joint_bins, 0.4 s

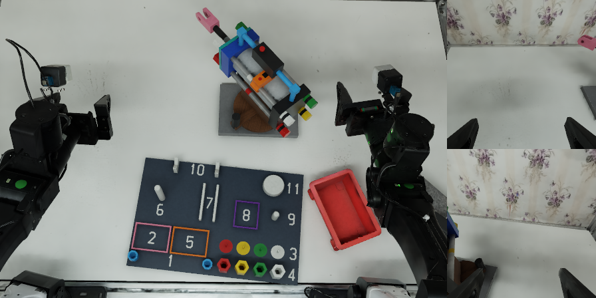R joints -2 74 31 29 -12 -4, 396 -288 202, 96 16 -21, 17 -99 1, 78. L joints -13 64 41 -7 -5 -8, 357 237 207, 87 -10 -47, -8 -99 7, 90. Camera -23 -23 990, 34 0 -94, 1 -100 1

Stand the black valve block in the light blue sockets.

151 138 205 34 118 113 175 128 128 128 128 128 128 255
